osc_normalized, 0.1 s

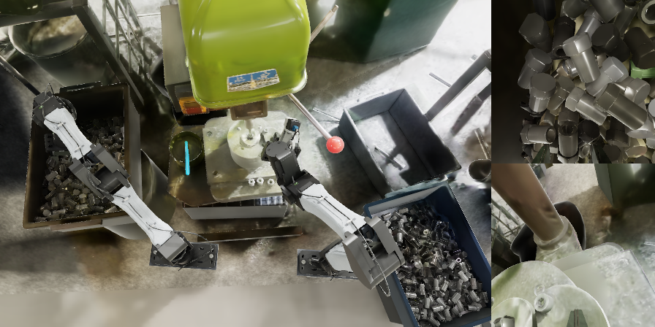R 352 -38 164, 87 17 -46, 0 -94 -33, 0. L 265 637 93, -37 36 -86, 29 -83 -47, 32. Camera -102 -1 1170, 34 5 -94, 7 -100 -3

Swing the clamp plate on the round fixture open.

[0.025, -0.001, 0.036, 0.009, -0.013, -0.004, 1.00, 0.000, 0.002, 0.003, 0.004, -0.004, 0.000, 0.30]
